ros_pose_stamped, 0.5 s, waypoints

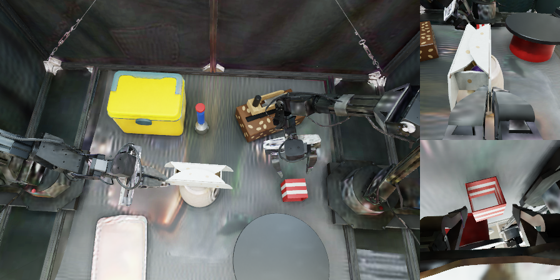R 43 -256 75, -68 -27 -68, 9 -96 28, 66. L -19 103 136, -3 -91 -40, -100 2 4, 3. Camera -189 -24 871, 37 2 -93, 6 -100 0
right_pose: {position: {x: 0.0429, y: -0.2564, z: 0.0750}, orientation: {x: 0.917, y: -0.009, z: -0.370, w: 0.149}}
right_gripper: {position: 0.0665}
left_pose: {position: {x: -0.0193, y: 0.1027, z: 0.1359}, orientation: {x: 0.595, y: -0.590, z: 0.372, w: 0.400}}
left_gripper: {position: 0.0028}

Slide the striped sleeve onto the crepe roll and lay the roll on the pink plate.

right_pose: {position: {x: 0.0175, y: -0.2695, z: 0.0522}, orientation: {x: 0.923, y: 0.028, z: -0.378, w: 0.066}}
right_gripper: {position: 0.0676}
left_pose: {position: {x: -0.0192, y: 0.1027, z: 0.1360}, orientation: {x: 0.595, y: -0.589, z: 0.372, w: 0.400}}
left_gripper: {position: 0.0000}
